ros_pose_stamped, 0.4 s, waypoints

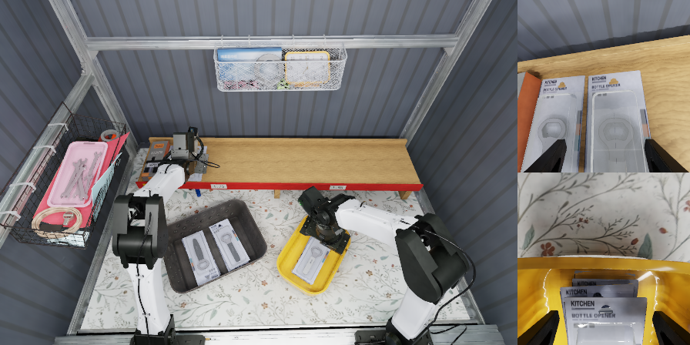R 294 -156 43, 16 -12 -98, -56 -83 1, 86. L 575 286 126, 73 10 -68, -5 -98 -20, 75. Camera -107 54 902, 62 -1 -78, -2 -100 -1
right_pose: {position: {x: 0.2939, y: -0.1557, z: 0.0434}, orientation: {x: 0.951, y: -0.291, z: 0.096, w: 0.033}}
right_gripper: {position: 0.0864}
left_pose: {position: {x: 0.5752, y: 0.2863, z: 0.1261}, orientation: {x: -0.913, y: 0.064, z: -0.394, w: 0.083}}
left_gripper: {position: 0.0752}

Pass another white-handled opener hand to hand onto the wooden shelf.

right_pose: {position: {x: 0.2940, y: -0.1555, z: 0.0436}, orientation: {x: 0.951, y: -0.291, z: 0.096, w: 0.033}}
right_gripper: {position: 0.0865}
left_pose: {position: {x: 0.5746, y: 0.2918, z: 0.1251}, orientation: {x: -0.915, y: 0.063, z: -0.390, w: 0.085}}
left_gripper: {position: 0.0754}
